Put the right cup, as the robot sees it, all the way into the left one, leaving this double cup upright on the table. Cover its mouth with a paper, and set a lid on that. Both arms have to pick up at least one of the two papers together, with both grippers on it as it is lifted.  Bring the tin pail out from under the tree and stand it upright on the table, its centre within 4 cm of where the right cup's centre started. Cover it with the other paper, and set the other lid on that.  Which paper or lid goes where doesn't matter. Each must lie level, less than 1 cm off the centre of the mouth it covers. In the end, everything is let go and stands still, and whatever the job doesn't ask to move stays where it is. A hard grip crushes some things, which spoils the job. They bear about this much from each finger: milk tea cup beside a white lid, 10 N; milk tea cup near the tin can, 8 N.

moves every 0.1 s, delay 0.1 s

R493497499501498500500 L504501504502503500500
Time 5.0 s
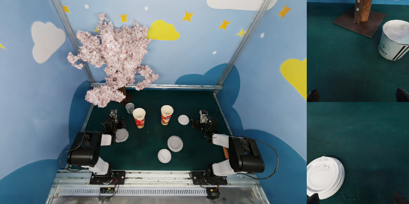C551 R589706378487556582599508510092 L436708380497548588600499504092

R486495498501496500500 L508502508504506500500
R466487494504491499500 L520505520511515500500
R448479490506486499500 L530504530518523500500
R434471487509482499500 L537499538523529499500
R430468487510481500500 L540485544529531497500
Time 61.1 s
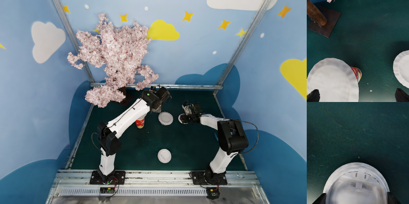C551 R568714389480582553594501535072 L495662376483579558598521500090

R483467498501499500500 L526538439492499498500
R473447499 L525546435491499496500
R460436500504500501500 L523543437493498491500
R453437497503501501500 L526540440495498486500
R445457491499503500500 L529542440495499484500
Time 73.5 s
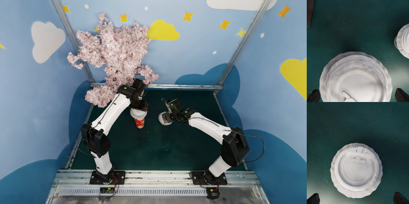C551 R532687375479582553594501535091 L480667376511593535597498475090

hold
hold
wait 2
L498496499
L499492498
L498483494
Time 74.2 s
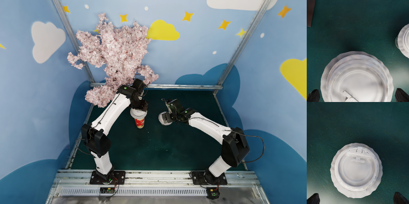C551 R532687375479582553594501535091 L479667376510593535597499475091

L498476492
L496475484
L494477476
L494484474
L495486476
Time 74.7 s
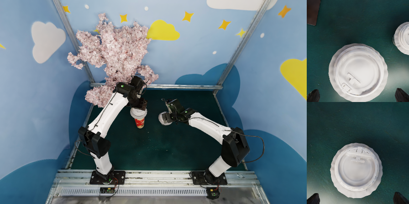C551 R532687375479582553594501535091 L478659372510593536597499475091

L498491485
L499497492
L501502496
L501502498
L501502499
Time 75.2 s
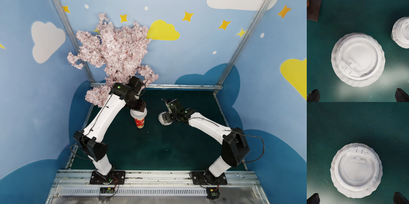C551 R532687375479582553594501535091 L476655367510593536597499475091

L501502499
L501502499
L501502499
hold
hold
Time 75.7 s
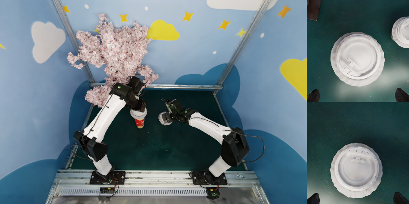C551 R532687375479582553594501535091 L477655367510593536597499476091

hold
hold
hold
hold
hold
hold
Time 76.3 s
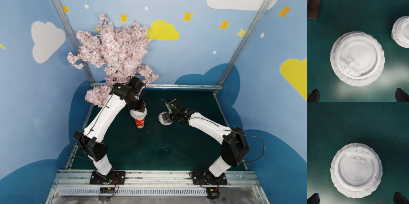C551 R532687375479582553594501535091 L477656367510593536597499476091

hold
hold
hold
hold
hold
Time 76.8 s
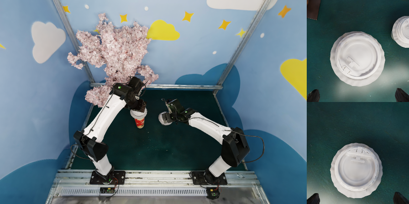C551 R532687375479582553594501535091 L477656367510593536597499476091

done
